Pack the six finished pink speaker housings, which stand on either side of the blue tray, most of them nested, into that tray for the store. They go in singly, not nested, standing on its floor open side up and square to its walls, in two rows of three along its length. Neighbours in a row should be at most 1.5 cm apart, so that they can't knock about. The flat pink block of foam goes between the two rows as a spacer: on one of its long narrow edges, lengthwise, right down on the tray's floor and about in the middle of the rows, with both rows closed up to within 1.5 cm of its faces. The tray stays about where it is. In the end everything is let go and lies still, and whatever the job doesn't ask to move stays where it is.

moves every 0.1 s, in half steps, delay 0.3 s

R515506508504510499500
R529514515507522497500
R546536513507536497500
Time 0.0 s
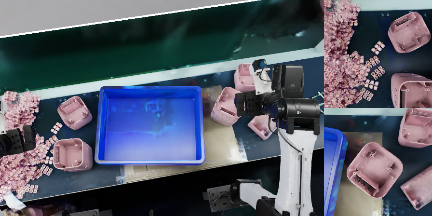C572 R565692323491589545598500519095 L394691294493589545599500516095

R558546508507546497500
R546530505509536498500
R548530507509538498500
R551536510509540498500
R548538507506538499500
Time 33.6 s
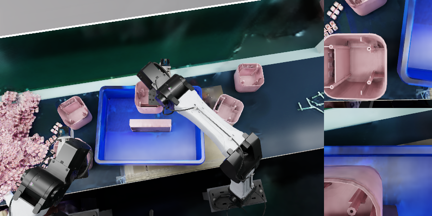C572 R497722336494594534600506501003 L431711280486592536599509514027

R499574496502500500498 L508564529499504494500
R502574499500502500498 L507558516503504495500
R502562500 L508550508505504495500
R501554502502502500498 L506540508507504496500
R502550500 L508528510507502496500
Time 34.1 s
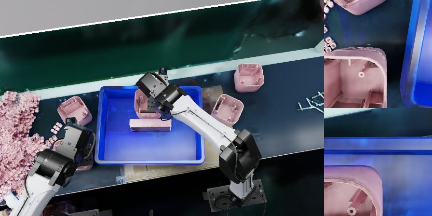C572 R496737334495595532600505501003 L430724287486595528598511515027

R502544500 L508524510507502496500
R504540501 L508516510507502496500
R504536499 L506512508507502496500
R507530497 L507504506505502497500
R507526497 L505500505505502497500
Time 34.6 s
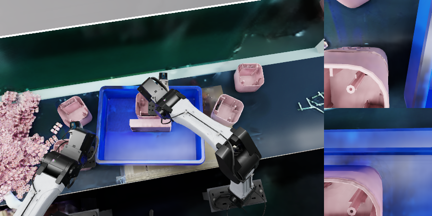C572 R496744334494594533600506501003 L430733286485595527598511514027

R509526496497500495498 L503498503
R510524494495500495498 L503498503
R510524494495500495498 L504498501
R510522494495500495498 L504498501
R509516496 L504498501
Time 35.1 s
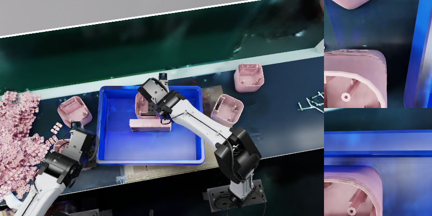C572 R496746335493594534600507501003 L430735287486595528598511515027

R504506499 L504498501
R502500500500500500524 L504500501500502498474
R502500500500500500524 L504500501500502498474
R502500500500500500518 L502500500500500500491
R504502499
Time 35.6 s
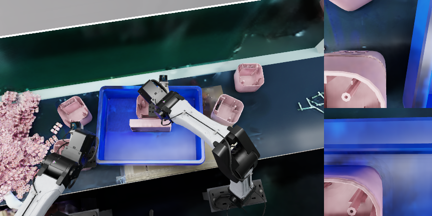C572 R497748334495595532600505501005 L430734287486595530598510514018

R507502497
R505502497
R511478490497500495500 L496488493496500501497
R516454483495500495500 L493476486493500503497
R512416491499500496500 L492454484491500504497
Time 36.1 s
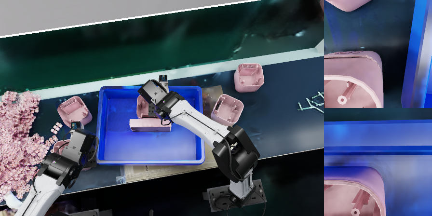C572 R496749334495594532600505501024 L430734287487595530599509514004

R504384501504502501500 L493434486491500504497
R534376502507508504500 L496410493493498504497
R573386495508516502500 L495400495495496503497
R602418479506518499500 L509410504499496504497
R612444477505522497500 L522424509501496504497
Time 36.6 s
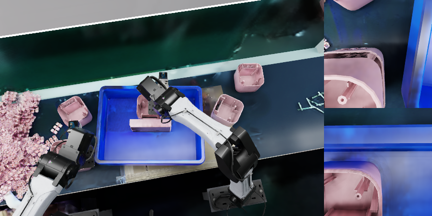C572 R497741334496595531600504500024 L430728286487595528599510514004

R604468475503520495500 L530442511501496504497
R596478477503518495500 L543464516501500504497
R595480481507516496500 L553478521503500505497
R593478481507516496500 L557486522503502505497
R592476483509516498500 L561496527
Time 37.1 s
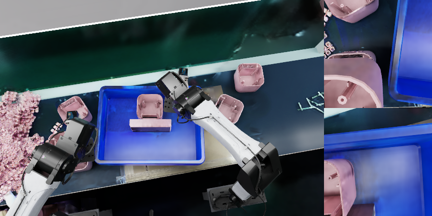C572 R513728331498594534599506491024 L435712289488595530599508513004

R592478485511516498500 L561500529505500503497
R592484483509514496500 L561502529508500502497
R590484484509514498500 L564506532508502502497
R588482486508512500500 L570506535508502502497
R579486486508510500500 L566504534508500502497
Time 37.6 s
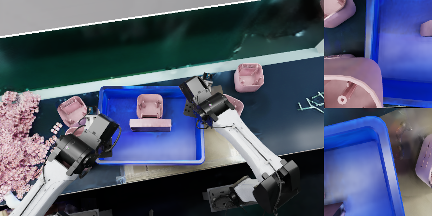C572 R531728326503594534598505479025 L448712292489595529599510508004

R577486485508510500500 L562506531508500500497
R574488485508510500500 L553506527506500499497
R571488488508512500500 L547504526506502499497
R549488491506508501500 L536500523506500501497
R538488495506504501500 L530500520506500501497
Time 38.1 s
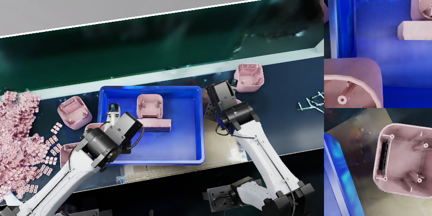C572 R548727323508593536595505468025 L461716296490595529599510503004

R532492495504504501500 L527500517506500501497
R532494493504504499500 L525500516506500499497
R528490494506504499500 L523500516506500499497
R524490495506502499500 L521498517506498499497
R519488498506502499500 L519496515
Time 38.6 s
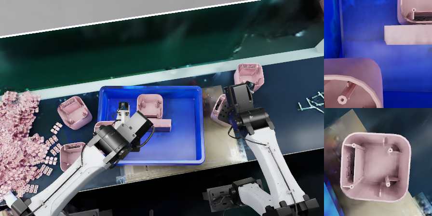C572 R559727321511592536592505460025 L468719298491595529600510501004

R516490500 L515498514
R515490499506500501500 L510500511
R517492498506502501500 L506504510
R515490497 L504506509
R508490500 L503506507
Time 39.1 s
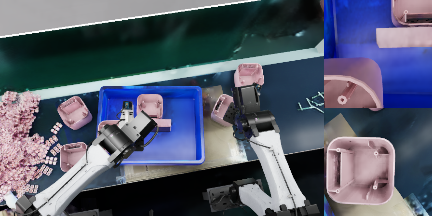C572 R564727320513592536590504457025 L470720299491595529600509500004

R501490502 L501506504
R500490502 L499504504
R500490502 L499504504
R500490502 L499502504
R500490502 L499502504
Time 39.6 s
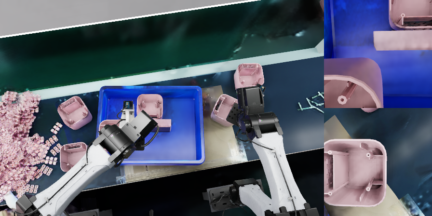C572 R566727320514592537590504456025 L471720300492595531600508501004

R500494502 L499502504
L500502502
hold
hold
hold
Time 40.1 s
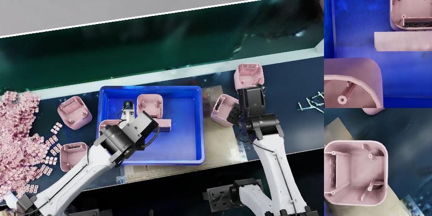C572 R566726320513591539590506457025 L471720300491595531600509502004

hold
R499508512498498501500 L507502506503502497497
R498518524497496503500 L516506510506502493497
R511538540493498504500 L520524509508504492497
R521552550490498506500 L524540504508504492497
R526564545490500506500 L519560498505504495497
R522568538493500504500 L515564499505504495497
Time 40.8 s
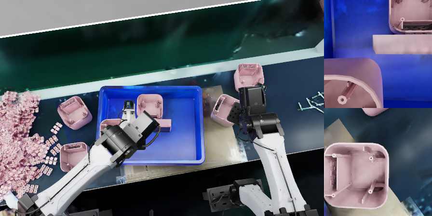C572 R567727321512592538590506457025 L472721301492594533600508502004

R510550525 L511546505506502493497
R503548515498498501500 L505548503503500495497
R499550506 L503554503501500496497
R498558500496498501500 L500560500
R499558498 L499562498498500500497
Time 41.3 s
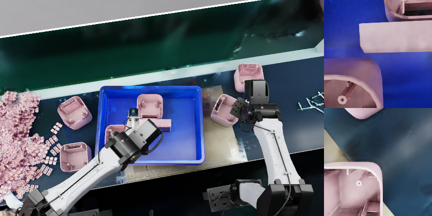C572 R572738327510594532589506454025 L473735299491594532600510499004

R499546504 L503550503
R499538506 L505540503
R501528506 L505528503
R501522506 L503520503
R500516502 L503512503
